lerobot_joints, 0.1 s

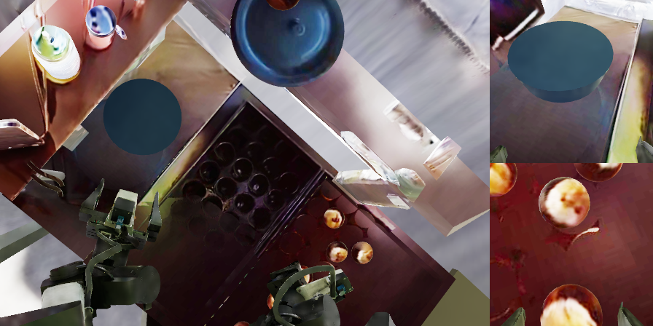R joints -42 166 43 67 1 1, 246 -457 18, 41 -40 -82, -69 -72 0, 65. L joints -63 168 71 45 -54 -45, 311 -77 60, 89 5 -45, 5 -100 -1, 92. Camera 362 -105 962, 7 -17 -98, 31 -93 19
{"right_j1.pos": -42.4, "right_j2.pos": 165.6, "right_j3.pos": 42.9, "right_j4.pos": 67.0, "right_j5.pos": 1.2, "right_j6.pos": 0.7, "right_grip.pos": 71, "left_j1.pos": -63.1, "left_j2.pos": 168.5, "left_j3.pos": 71.0, "left_j4.pos": 45.2, "left_j5.pos": -54.5, "left_j6.pos": -45.3, "left_grip.pos": 100}

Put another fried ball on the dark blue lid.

{"right_j1.pos": -42.6, "right_j2.pos": 167.3, "right_j3.pos": 44.5, "right_j4.pos": 65.7, "right_j5.pos": 0.7, "right_j6.pos": 0.7, "right_grip.pos": 71, "left_j1.pos": -63.1, "left_j2.pos": 168.5, "left_j3.pos": 71.0, "left_j4.pos": 45.2, "left_j5.pos": -54.5, "left_j6.pos": -45.3, "left_grip.pos": 100}
